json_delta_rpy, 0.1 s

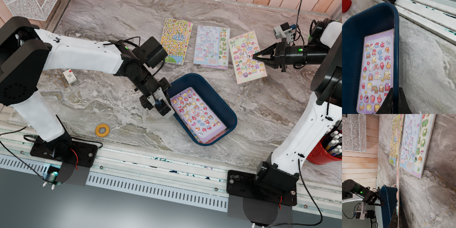R 394 -246 108, 13 90 -42, 13 -44 -89, 1. L 173 -3 61, -26 -66 -71, -66 66 -37, 8. Camera -145 -60 725, 42 8 -91, 18 -98 0

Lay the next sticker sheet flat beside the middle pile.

{"right": {"position": {"x": 9.6, "y": -7.5, "z": -6.3}, "rotation": {"roll": 0.8, "pitch": 0.6, "yaw": -1.7}, "grip": 0.00}, "left": {"grip": 0.00}}
